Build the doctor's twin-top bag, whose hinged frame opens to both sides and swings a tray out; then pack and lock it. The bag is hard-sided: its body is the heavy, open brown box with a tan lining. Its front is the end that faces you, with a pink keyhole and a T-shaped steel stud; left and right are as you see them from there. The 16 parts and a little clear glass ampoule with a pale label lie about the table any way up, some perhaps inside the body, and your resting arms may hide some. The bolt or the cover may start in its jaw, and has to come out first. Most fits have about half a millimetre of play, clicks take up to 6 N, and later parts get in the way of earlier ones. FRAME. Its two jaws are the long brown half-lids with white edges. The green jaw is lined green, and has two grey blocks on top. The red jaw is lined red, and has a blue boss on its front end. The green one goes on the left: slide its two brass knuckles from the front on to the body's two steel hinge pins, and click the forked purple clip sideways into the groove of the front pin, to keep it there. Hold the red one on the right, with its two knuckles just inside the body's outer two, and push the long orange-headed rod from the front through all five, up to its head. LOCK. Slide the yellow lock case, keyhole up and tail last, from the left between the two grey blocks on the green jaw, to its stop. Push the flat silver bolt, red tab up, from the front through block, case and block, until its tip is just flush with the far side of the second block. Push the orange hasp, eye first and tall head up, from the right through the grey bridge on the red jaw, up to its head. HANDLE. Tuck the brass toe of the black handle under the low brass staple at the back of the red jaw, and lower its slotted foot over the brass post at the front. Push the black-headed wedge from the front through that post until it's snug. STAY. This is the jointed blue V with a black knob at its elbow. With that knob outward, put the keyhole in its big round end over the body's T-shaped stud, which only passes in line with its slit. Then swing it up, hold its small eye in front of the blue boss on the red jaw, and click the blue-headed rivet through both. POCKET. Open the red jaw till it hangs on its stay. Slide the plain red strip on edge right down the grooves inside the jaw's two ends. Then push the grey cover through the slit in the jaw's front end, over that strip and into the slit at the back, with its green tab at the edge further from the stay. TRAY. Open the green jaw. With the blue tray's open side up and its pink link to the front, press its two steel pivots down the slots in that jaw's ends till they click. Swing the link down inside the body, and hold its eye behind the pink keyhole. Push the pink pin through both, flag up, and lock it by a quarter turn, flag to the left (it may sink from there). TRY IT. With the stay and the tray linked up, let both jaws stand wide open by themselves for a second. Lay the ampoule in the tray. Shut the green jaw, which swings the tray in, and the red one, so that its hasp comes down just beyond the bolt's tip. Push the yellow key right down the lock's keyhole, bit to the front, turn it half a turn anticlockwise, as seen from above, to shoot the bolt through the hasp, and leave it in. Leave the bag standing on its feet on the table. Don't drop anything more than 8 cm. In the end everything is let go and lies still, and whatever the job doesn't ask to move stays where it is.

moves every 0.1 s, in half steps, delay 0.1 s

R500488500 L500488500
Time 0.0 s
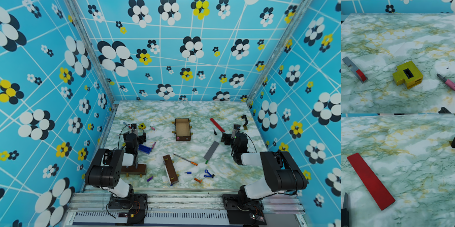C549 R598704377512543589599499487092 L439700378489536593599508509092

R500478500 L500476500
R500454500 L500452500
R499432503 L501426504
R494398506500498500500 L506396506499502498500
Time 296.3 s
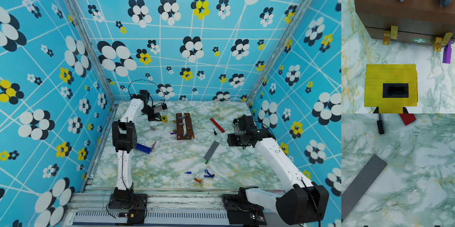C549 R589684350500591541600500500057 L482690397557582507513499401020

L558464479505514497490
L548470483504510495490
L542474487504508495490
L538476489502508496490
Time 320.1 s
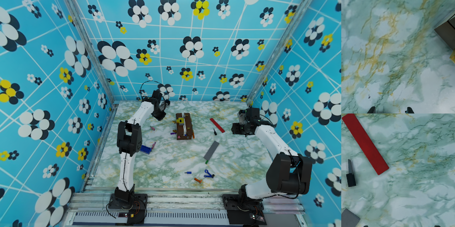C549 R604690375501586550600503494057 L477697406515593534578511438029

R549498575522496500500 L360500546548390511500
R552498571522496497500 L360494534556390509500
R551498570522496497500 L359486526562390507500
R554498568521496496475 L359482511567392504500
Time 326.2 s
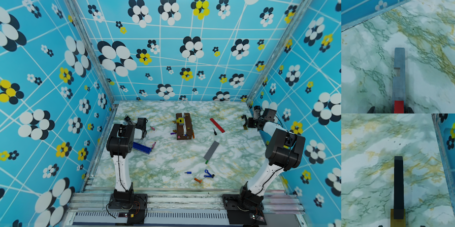C549 R639702400506571571600499492032 L418718397433550554563502577029

L504496514
L506496513
L506496513
L506496513
L506496513
L506496513
L505498511
L503498508
L502500506
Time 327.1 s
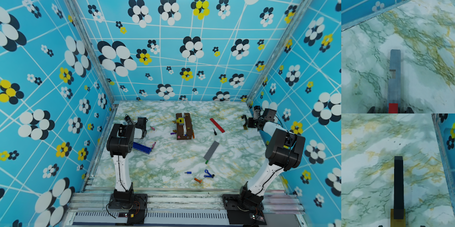C549 R639702400506571571600499492032 L419718398434550555564500577029

hold
hold
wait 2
L501498502503500501471
L500498500501500502471
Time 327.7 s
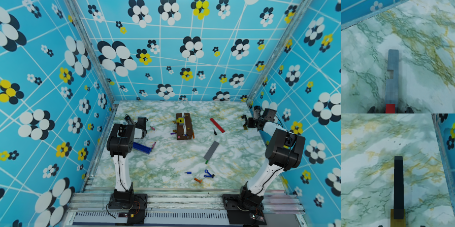C549 R639702400506571571600499492032 L419718399434550556565500576020

L500500500500500500490
L499500498500500500494
L499500498500500500494
L499500498500500500494
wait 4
L499488498
L501476497
L506454498
L513432498500502500493
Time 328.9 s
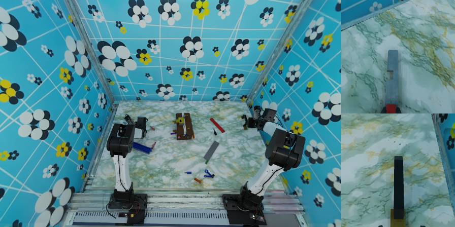C549 R639702400506571571600499492032 L419718399434550556565500576008

L542400501502508499493
L569376507504514499493
L600376506504520499493
L617390500500522500493
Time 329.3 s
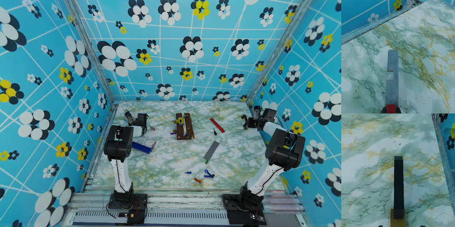C549 R639702400506571571600499492032 L424706400437550559568499573008

L617410485496522501493
L613418479494520502493
L598428471497516502493
L587430472499514503493
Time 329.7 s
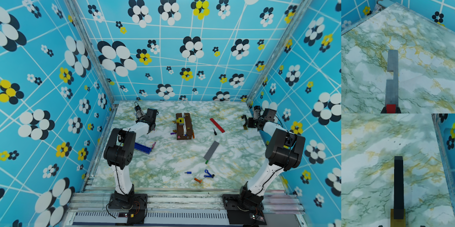C549 R639702400506571571600499492032 L443693401447551567578499562008

L574434471501510502493
L570436468501510502493
L573434466503512501493
L575434465504512499493
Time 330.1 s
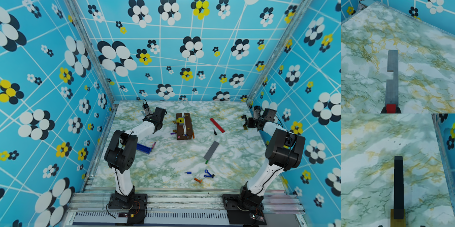C549 R639702400506571571600499492032 L457688399453552571584501554008

L576436462506512501493
L576438460506512501493
L574442459506512501493
L573444454504512499493
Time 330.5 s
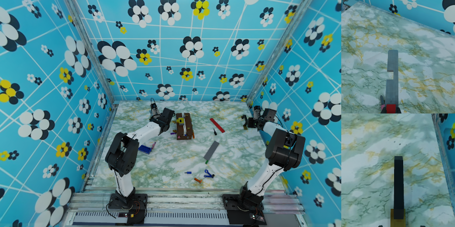C549 R639702400506571571600499492032 L471683395461552575589501546008

L571444451506514498493
L570446449506514498493
L568450446507514500493
L568454443507514500493
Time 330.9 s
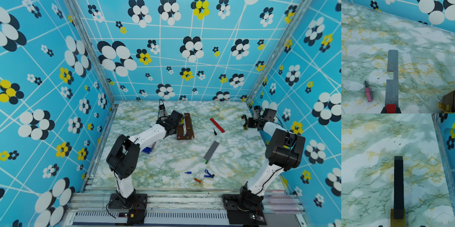C549 R639702400506571571600499492032 L484680389469553579593501536008

L565456443507514500493
L563460439506514498493
L562462438506512498493
L559464437508512497493
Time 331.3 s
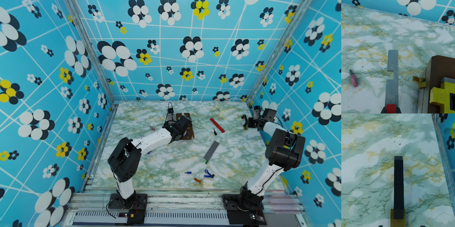C549 R639702400506570571600499492032 L497679381478553582597502525008

L557470434508514497493
L553476432508514497493
L549482429508514497493
L544496428506514498493
